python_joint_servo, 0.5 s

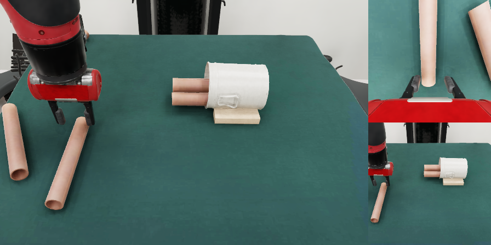R joints -25 -16 -5 73 3 36 71, 666 -179 35, 0 0 -100, 1 -100 0, 41. Camera 1063 0 404, -73 3 -68, 0 100 3
arm.servo_j([-0.442, -0.281, -0.082, 1.277, 0.050, 0.625, 1.232])
arm.gripper.move(0.041)

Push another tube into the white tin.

arm.servo_j([-0.442, -0.247, -0.079, 1.256, 0.049, 0.612, 1.238])
arm.gripper.move(0.014)
